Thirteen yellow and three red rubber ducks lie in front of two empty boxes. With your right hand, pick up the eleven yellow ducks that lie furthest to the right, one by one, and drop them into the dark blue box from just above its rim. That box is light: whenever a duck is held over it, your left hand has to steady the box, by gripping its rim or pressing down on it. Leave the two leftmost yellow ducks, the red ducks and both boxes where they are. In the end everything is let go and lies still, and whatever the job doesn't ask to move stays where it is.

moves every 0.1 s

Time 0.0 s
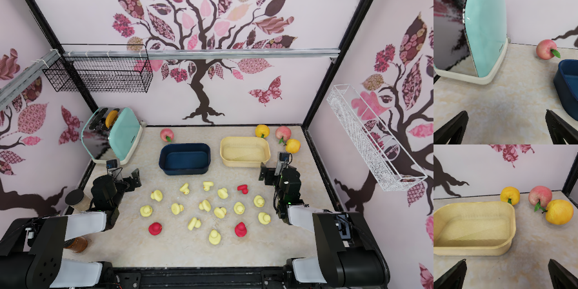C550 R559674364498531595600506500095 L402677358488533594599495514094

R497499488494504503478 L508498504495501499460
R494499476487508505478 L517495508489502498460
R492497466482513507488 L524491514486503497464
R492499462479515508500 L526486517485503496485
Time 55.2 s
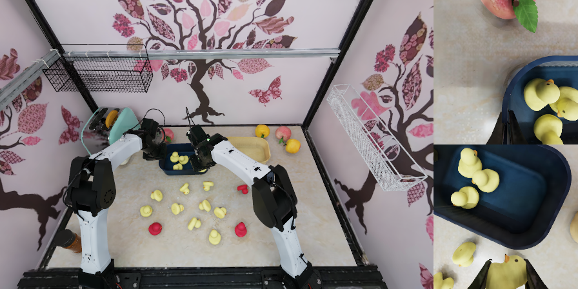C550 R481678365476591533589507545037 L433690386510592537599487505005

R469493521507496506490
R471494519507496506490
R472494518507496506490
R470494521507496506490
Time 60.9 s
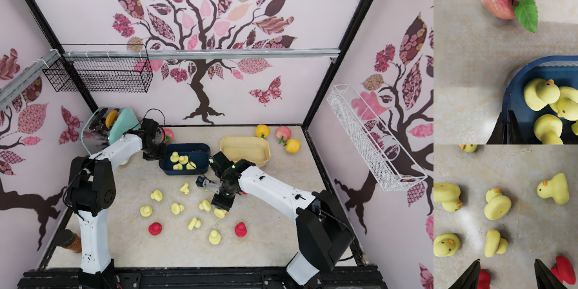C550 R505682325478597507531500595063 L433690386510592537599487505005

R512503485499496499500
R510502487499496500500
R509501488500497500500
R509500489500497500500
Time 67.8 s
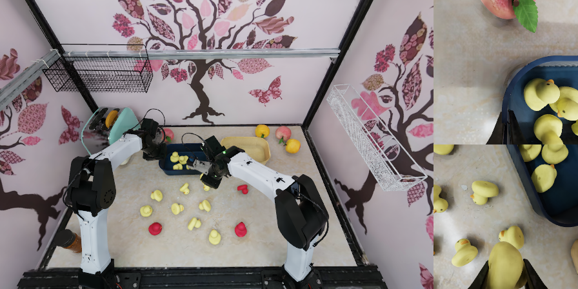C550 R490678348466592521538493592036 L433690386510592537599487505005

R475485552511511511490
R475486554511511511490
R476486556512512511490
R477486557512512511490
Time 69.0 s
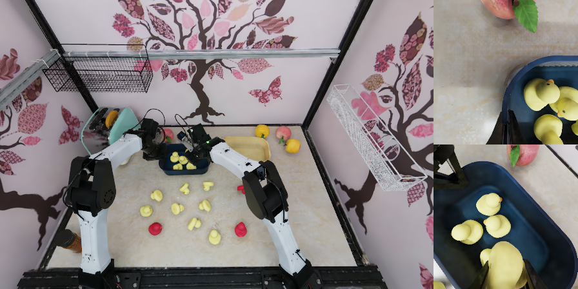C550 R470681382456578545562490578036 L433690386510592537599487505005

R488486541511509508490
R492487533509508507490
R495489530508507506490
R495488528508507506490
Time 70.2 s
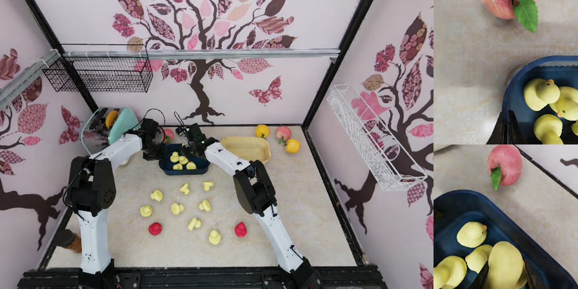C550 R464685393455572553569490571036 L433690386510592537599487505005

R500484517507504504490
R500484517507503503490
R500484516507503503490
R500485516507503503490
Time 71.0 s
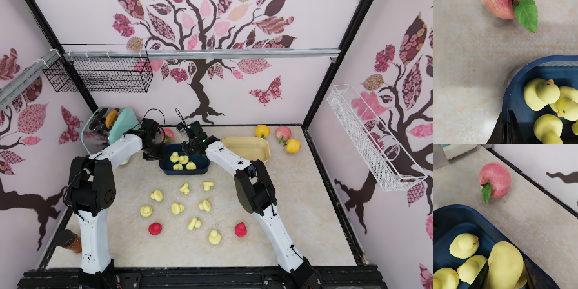C550 R464681398455567559572488568036 L433690386510592537599487505005

hold
R499501498
R499501498
R499501498
R499501498
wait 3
R500501499499500500537
R500501499499500500537
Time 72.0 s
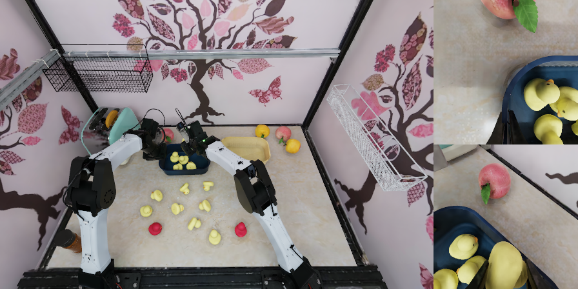C550 R464681398455566560572488568055 L433690386510592537599487505005

R500501499500500500532
hold
hold
hold
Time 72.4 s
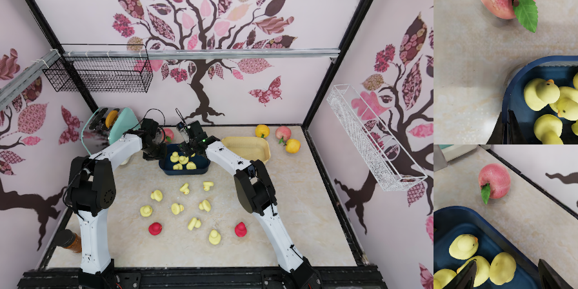C550 R464681398455566560572488568072 L433690386510592537599487505005

hold
R505496487498496497500
R509490474497493495500
R514485462497489493500
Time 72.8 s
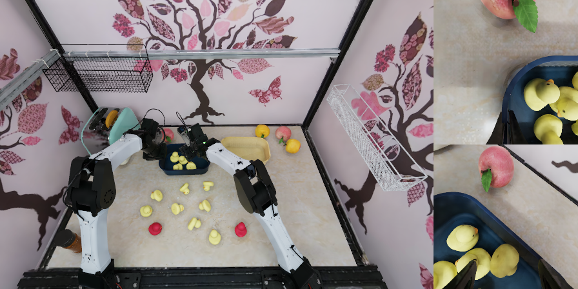C550 R467686394457571555570488570072 L433690386510592537599487505005

R515470457499487494500
R513459457501485495500
R511461457501485495500
R511472454499484494500
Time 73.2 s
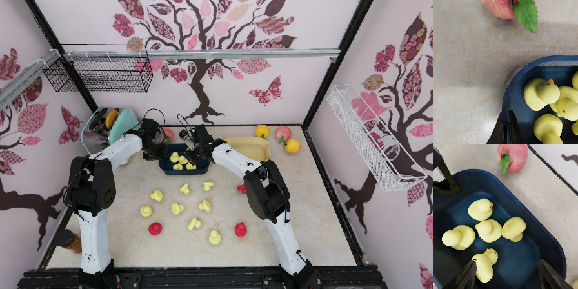C550 R472680383456575550562486577072 L433690386510592537599487505005

R512483450497484493500
R513488447496483492500
R513488447497483492500
R513485448497483493500
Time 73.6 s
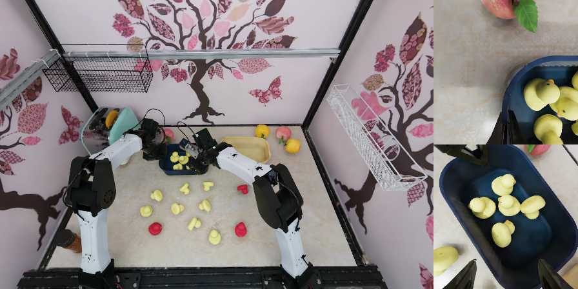C550 R477679369456580540551486585072 L433690386510592537599487505005

R513485448497483493500
R514486448497483493500
R515489447497484493500
R515491446496484492500
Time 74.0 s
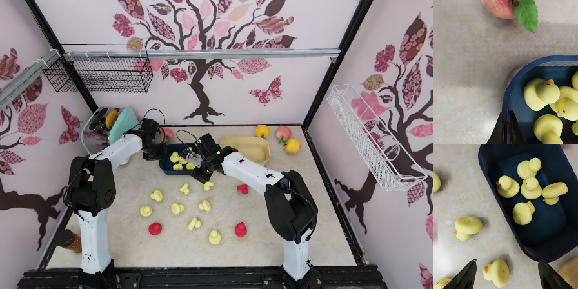C550 R481678356457585532539485591072 L433690386510592537599487505005

R515491446496484492500
R516492446495483492500
R518493446495483492500
R519495445495484492500
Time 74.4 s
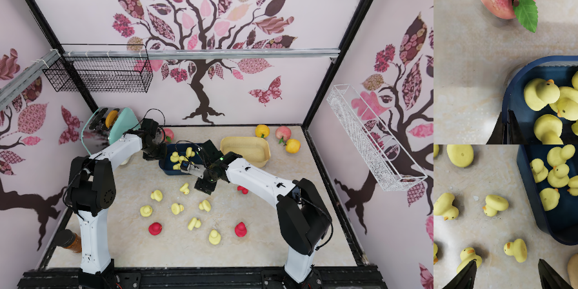C550 R485677344460588524527486595072 L433690386510592537599487505005

R519496445495484492500
R519497444494484492500
R519497446494484492500
R520499446494484492500
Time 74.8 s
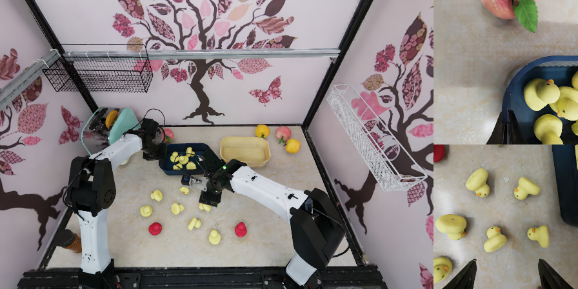C550 R490677329465592515512489599072 L433690386510592537599487505005

R521500445494484492500
R522502445493484492500
R522503446493484492500
R517501460495488494500
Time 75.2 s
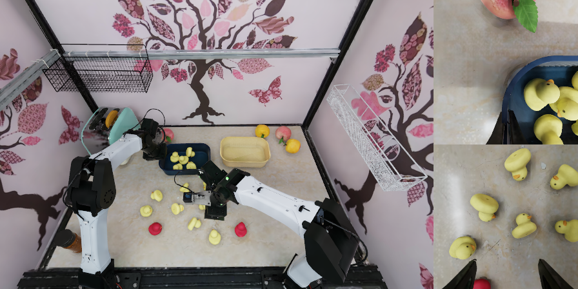C550 R494678317469595508500492600072 L433690386510592537599487505005

R516503462495489494500
R516503465495490495500
R517505464495490494500
R514502472496492496500
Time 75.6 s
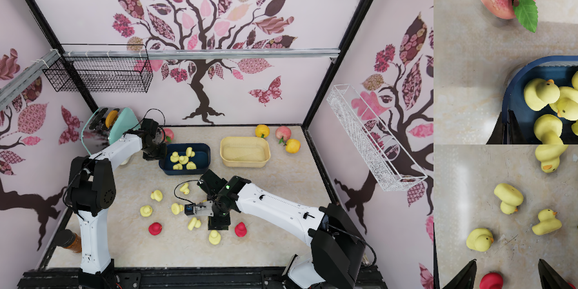C550 R497681308474596502491496600072 L433690386510592537599487505005

R512502476496492496500
R512503479497493496500
R512504478497493496500
R512503479497493497500
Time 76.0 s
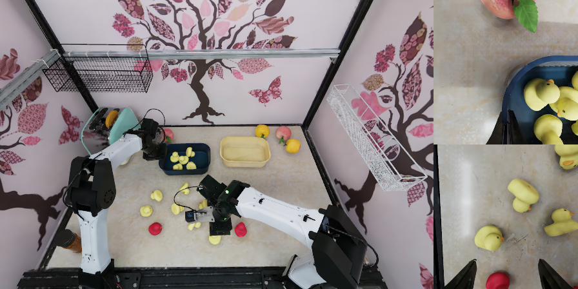C550 R498683304476597499487498599072 L433690386510592537599487505005

R511501481497494497500
R510500483497494497500
R510501482497494497500
R511502482497494497500
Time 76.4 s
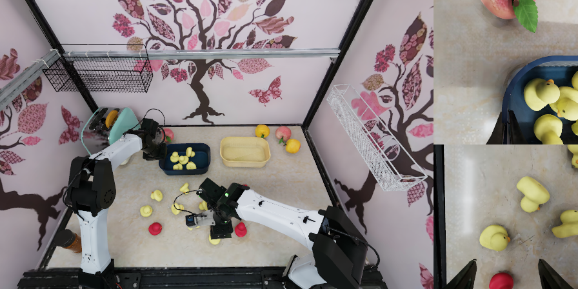C550 R499684302478597498485499599072 L433690386510592537599487505005

R511501484497495497500
R509498487498495498500
R508495490499496499500
R508496490498496499500
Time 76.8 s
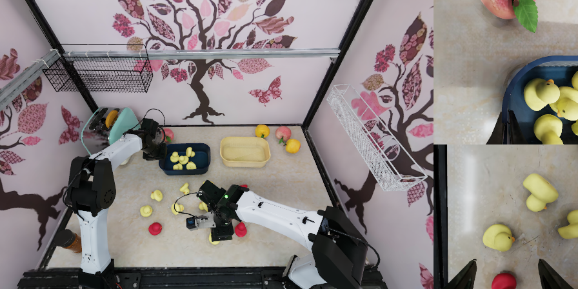C550 R500685301479598497483499599072 L433690386510592537599487505005

R508496490498496499500
R508496490498497499500
R507497491498497499500
R505498492
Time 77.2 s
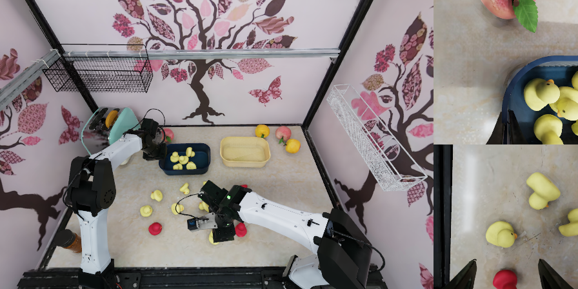C550 R501684300478598497482499598072 L433690386510592537599487505005

R503500494
R501501497
hold
hold
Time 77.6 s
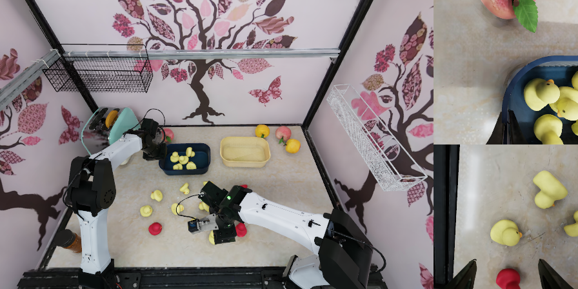C550 R502684298479598495480501598072 L433690386510592537599487505005

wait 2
R497511499500497500500
R496521498501493500500
R494528497500492500500
R492528500501494500500
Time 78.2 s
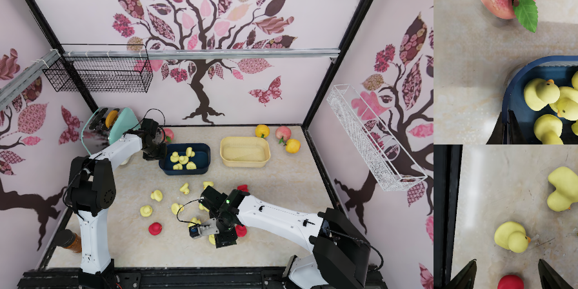C550 R502689296481598493475503597072 L433690386510592537599487505005

R490524502501496501500
R490515504502497502500
R491513504502498502500
R492512504
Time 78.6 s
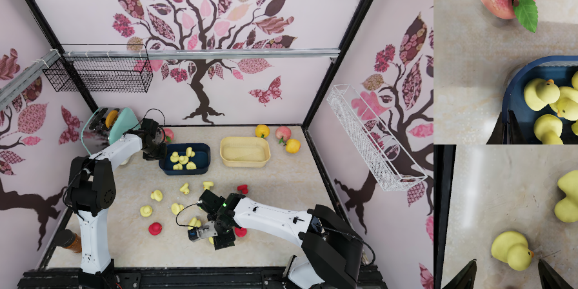C550 R501694296481598493472501596072 L433690386510592537599487505005

R494514502
R495514502
R495513502
R495513502
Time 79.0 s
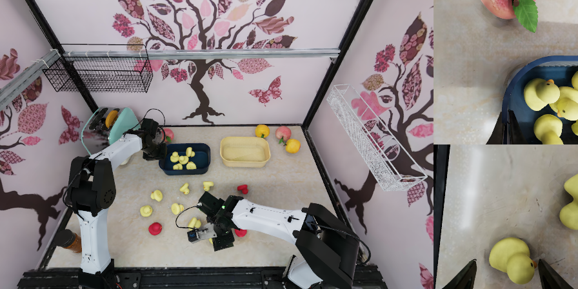C550 R500697296480598493471501596072 L433690386510592537599487505005

R495512502
R496509502
R497506502
R497505502
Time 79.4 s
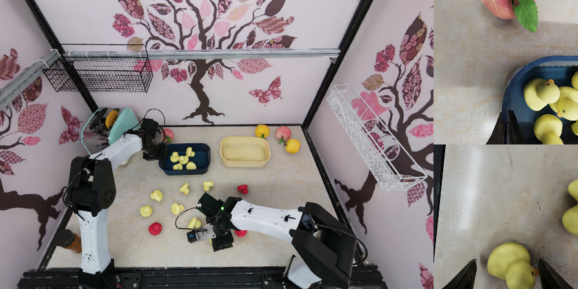C550 R499698296480598493471501596072 L433690386510592537599487505005

R498505502
R499505502
R499504501
R500502501
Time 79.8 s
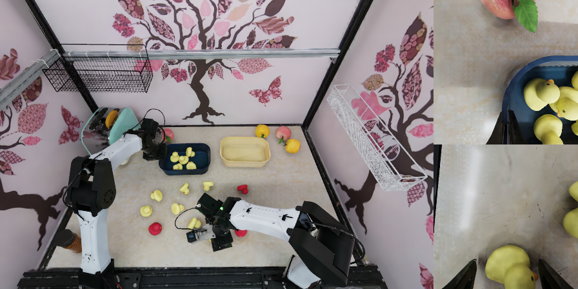C550 R499699296480598493471501596072 L433690386510592537599487505005

hold
hold
hold
R501501500500501500460
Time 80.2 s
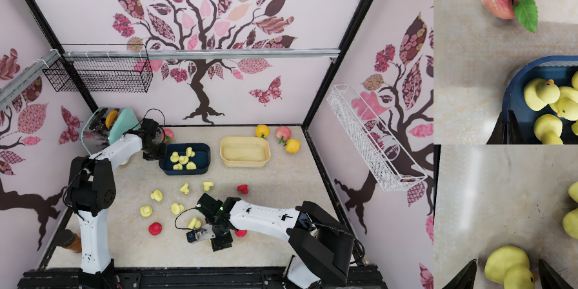C550 R499699297480598493471501596072 L433690386510592537599487505005

R501501500500501500460
R500500501500501500460
R500499501500501500460
R499499501500501500460
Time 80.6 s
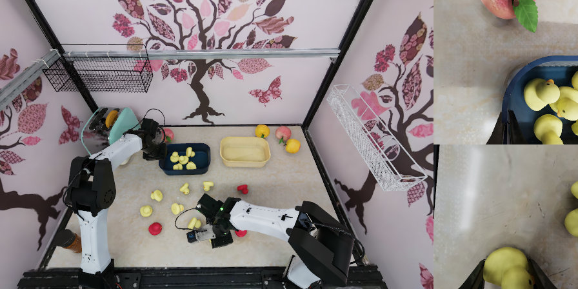C550 R499700296480598493471501596049 L433690386510592537599487505005

R499499501500500500460
hold
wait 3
R499484501
R499470502
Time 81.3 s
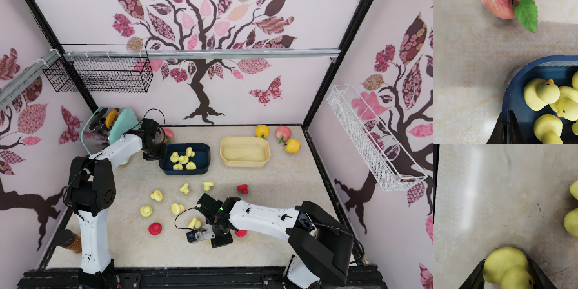C550 R499699296480598493472501596049 L433690386510592537599487505005

R498459507501503501490
R499453510501505502490
R501456517502509503490
R502461523501513503490
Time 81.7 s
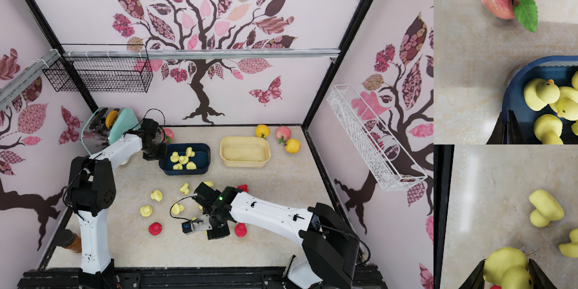C550 R496686301477597496476499597049 L433690386510592537599487505005

R502468528501515503490
R499472532502516503490
R497478535502516503490
R496484538502516503490
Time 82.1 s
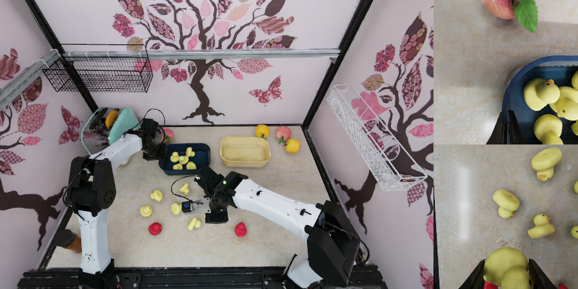C550 R494677311473596502491496600049 L433690386510592537599487505005

R496489540501516502490
R495491542502516503490
R493491543502516504490
R493492543503516504490
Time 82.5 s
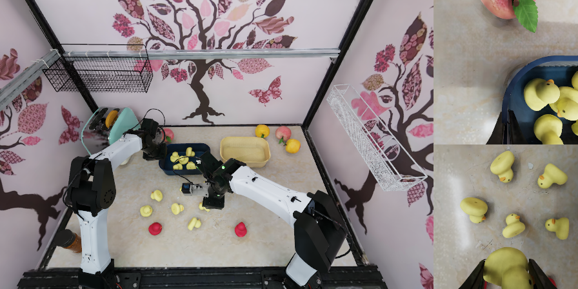C550 R493676324471596507507495600049 L433690386510592537599487505005

R491493546504516505490
R490493547504516505490
R489494548504517506490
R489495549505517506490
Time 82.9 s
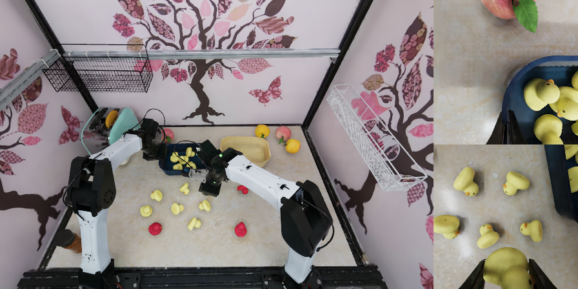C550 R490675335470595512521494598049 L433690386510592537599487505005

R490495549505517506490
R490495550505517506490
R490495551505517506490
R490496551505517506490
